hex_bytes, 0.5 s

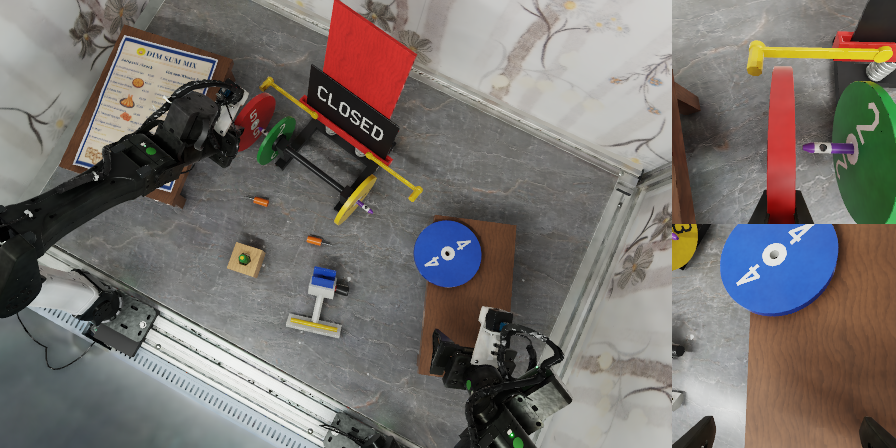R 214 871 -48, -10 80 59, 97 21 -13, 88. L -200 900 350, 38 77 51, 80 0 -60, 13. Camera 1022, -1 98 18, 100 1 0

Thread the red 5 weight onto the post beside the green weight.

8008008008008008001108128697E47FD7F2830FFF
